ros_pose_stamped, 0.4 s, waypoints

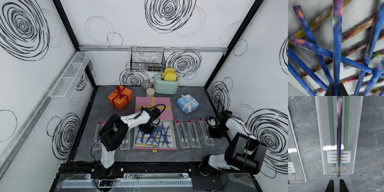R 196 -408 66, 1 -1 -100, -6 -100 1, 11. L 233 63 51, -1 2 -100, -53 -85 -1, 6. Camera -117 97 884, 64 -2 -77, -1 -100 2
right_pose: {position: {x: 0.1959, y: -0.4080, z: 0.0660}, orientation: {x: 0.999, y: -0.032, z: 0.007, w: 0.005}}
right_gripper: {position: 0.0105}
left_pose: {position: {x: 0.2335, y: 0.0630, z: 0.0509}, orientation: {x: -0.961, y: 0.276, z: 0.009, w: 0.006}}
left_gripper: {position: 0.0058}

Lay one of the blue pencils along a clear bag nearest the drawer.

right_pose: {position: {x: 0.2232, y: -0.2499, z: 0.1264}, orientation: {x: 1.000, y: -0.023, z: -0.003, w: 0.001}}
right_gripper: {position: 0.0100}
left_pose: {position: {x: 0.2419, y: 0.0762, z: 0.1174}, orientation: {x: -0.986, y: 0.169, z: -0.001, w: 0.000}}
left_gripper: {position: 0.0000}
